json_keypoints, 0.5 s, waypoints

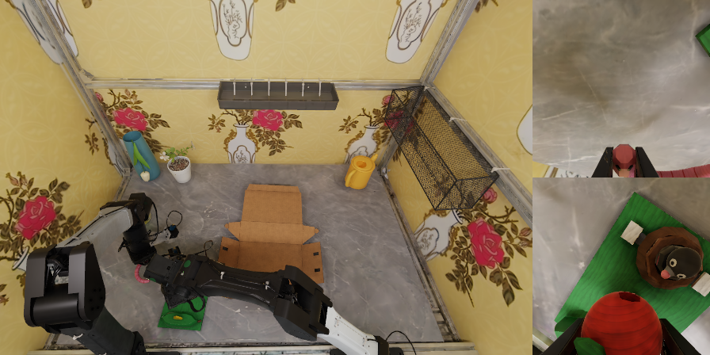R 177 211 58, 15 31 -94, 48 -85 -20, 57. L 276 357 60, -10 14 -98, -80 -60 0, 15. Camera -68 -16 845, 66 -2 -75, -2 -100 1
{"right": {"points": [158.7, 174.5, 171.0, 158.2, 244.3, 66.0, 195.6, 178.6, 50.5]}, "left": {"points": [288.8, 340.3, 178.0, 262.2, 346.4, 59.8, 290.3, 367.6, 59.8]}}

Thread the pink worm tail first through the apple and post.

{"right": {"points": [159.0, 175.1, 153.5, 162.9, 237.9, 47.0, 191.6, 186.6, 34.7]}, "left": {"points": [288.8, 340.3, 178.1, 268.4, 350.9, 59.9, 284.4, 362.9, 59.9]}}
